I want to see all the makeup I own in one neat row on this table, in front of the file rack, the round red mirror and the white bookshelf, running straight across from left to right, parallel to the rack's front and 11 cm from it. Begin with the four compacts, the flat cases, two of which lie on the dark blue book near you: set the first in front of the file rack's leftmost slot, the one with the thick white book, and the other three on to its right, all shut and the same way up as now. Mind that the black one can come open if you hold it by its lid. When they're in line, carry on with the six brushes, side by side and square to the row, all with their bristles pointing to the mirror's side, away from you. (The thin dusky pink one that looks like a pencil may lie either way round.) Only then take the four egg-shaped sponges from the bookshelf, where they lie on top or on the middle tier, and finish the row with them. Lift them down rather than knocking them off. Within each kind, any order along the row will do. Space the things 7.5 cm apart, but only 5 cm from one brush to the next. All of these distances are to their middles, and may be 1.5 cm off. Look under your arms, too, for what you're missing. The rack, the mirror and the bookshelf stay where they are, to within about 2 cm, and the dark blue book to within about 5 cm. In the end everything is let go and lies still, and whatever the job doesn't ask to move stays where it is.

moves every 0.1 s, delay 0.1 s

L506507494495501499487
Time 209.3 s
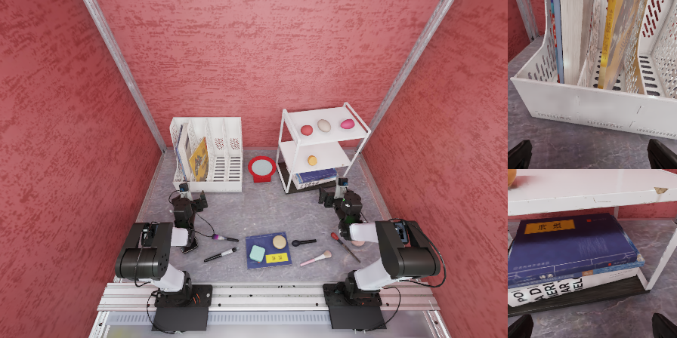C551 R586692380499529596600503500092 L428696381486530595599496516092

L513514487490502499487
L532516473483505498493
L548515462479508498500
L560512454476510498500
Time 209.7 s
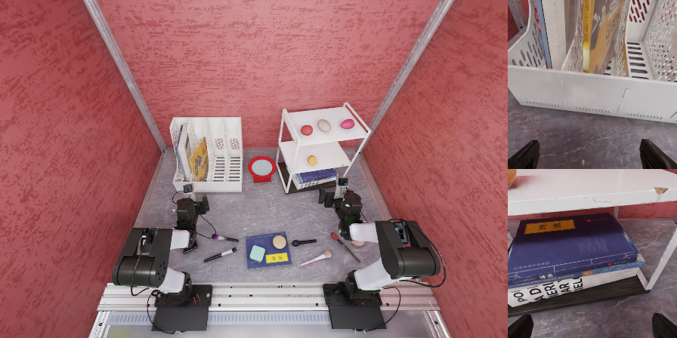C551 R586692380499529596600503500092 L436698377492537592599496510079

L563516449473510500500
L565517448471510502500
L565511450473510504500
L563508451474510506500
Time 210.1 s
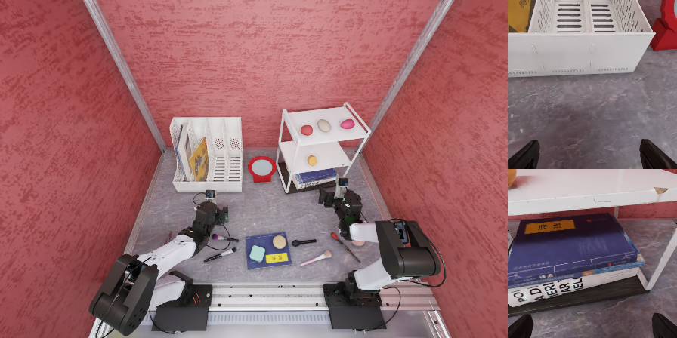C551 R586692380499529596600503500092 L467700362514558580599494487079

L561506451475510508500
L561507452475511510500
L561508452475511512500
L561507452477512514500
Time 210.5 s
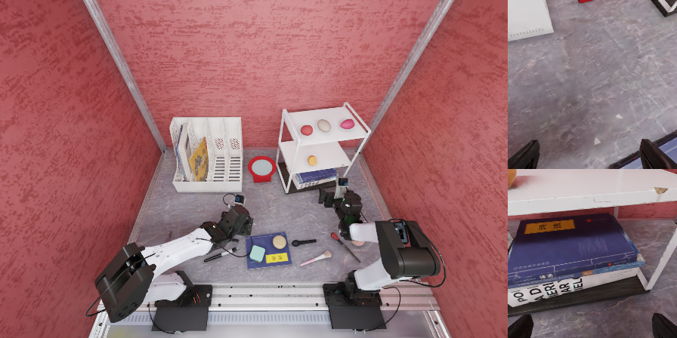C551 R586692380499529596600503500092 L494701347524576561595495468079

L562505452478513515500
L560505455480513514500
L557506458482513513500
L538510470487509511500
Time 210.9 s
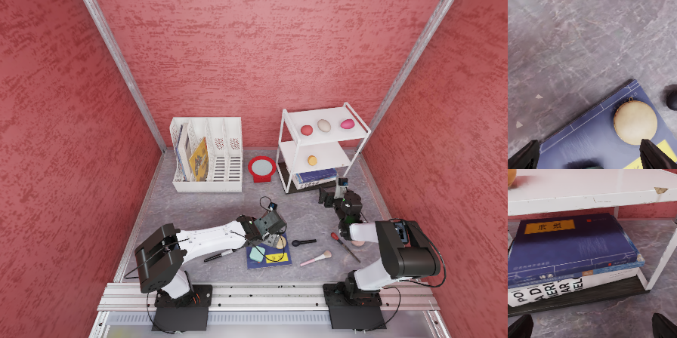C551 R586692380499529596600503500092 L517701335525586544589498454079

L522512479491506508500
L504510489495502506500
L498505495497500504500
L498500498498499503500
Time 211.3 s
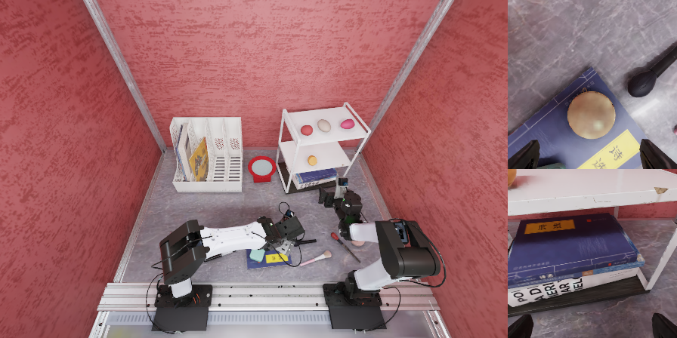C551 R586692380499529596600503500092 L526705328522591535585500447079

L498498499
L498499499
L498500499
L498500500
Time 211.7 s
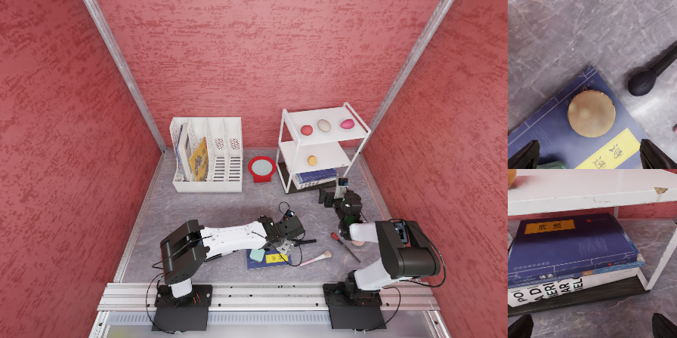C551 R586692380499529596600503500092 L526705328522591534585500447079

hold
hold
hold
hold
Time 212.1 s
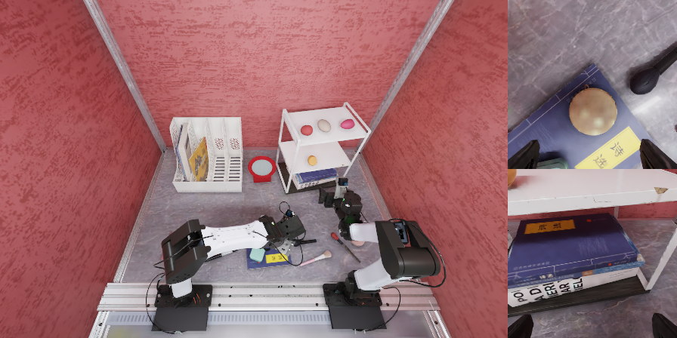C551 R586692380499529596600503500092 L525705328520592534585501447079

hold
hold
L508513504501500498500
L514526509502500496500
L514535510502500497500
